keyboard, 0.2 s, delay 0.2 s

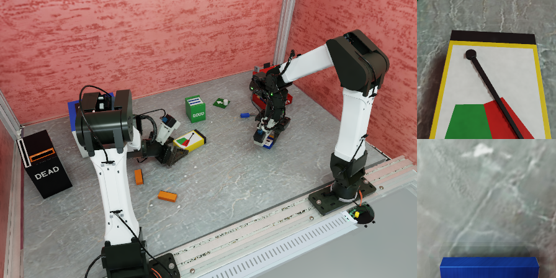R 204 679 754, -4 100 -5, -84 0 55, 42. L -112 681 722, 68 47 56, 64 0 -77, 83. Camera 701, -1 67 74, 100 1 0

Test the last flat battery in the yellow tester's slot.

R> x6
